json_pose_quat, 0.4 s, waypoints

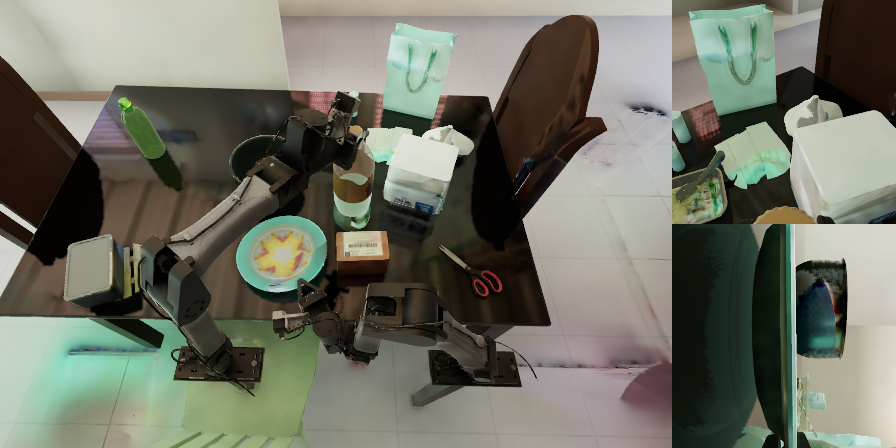R 192 117 43, 85 51 -13, 12 5 99, 7. L 424 -16 352, 76 -59 -29, -61 -79 0, 29. Camera -162 10 923, 52 2 -85, 2 -100 -1
{"right": {"position": [0.192, 0.117, 0.043], "rotation": [0.319, 0.374, 0.651, 0.578], "gripper": 0.007}, "left": {"position": [0.424, -0.016, 0.352], "rotation": [0.194, 0.760, -0.257, 0.564], "gripper": 0.029}}

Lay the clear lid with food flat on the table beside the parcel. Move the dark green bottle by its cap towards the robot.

{"right": {"position": [0.192, 0.116, 0.037], "rotation": [0.322, 0.371, 0.661, 0.568], "gripper": 0.043}, "left": {"position": [0.425, -0.016, 0.349], "rotation": [0.195, 0.759, -0.258, 0.565], "gripper": 0.000}}
